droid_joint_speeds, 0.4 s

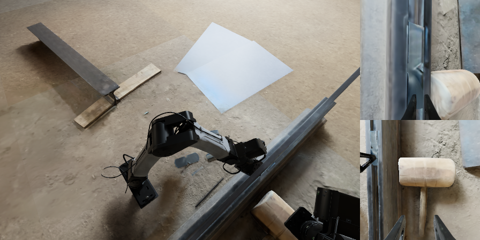R joints 34 90 91 -72 13 28, 307 -148 326, 39 1 -92, 6 -100 2, 39. L joints -29 117 70 -2 12 -47, 425 27 143, 46 -51 -73, 6 -80 60, 13. Camera 12 16 902, 34 46 -82, 81 -59 0

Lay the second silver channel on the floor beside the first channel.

[0.01, 0.00, 0.00, 0.00, 0.00, 0.01, 0.58, 0.00, 0.00, 0.00, -0.01, 0.00, 0.01, 0.88]
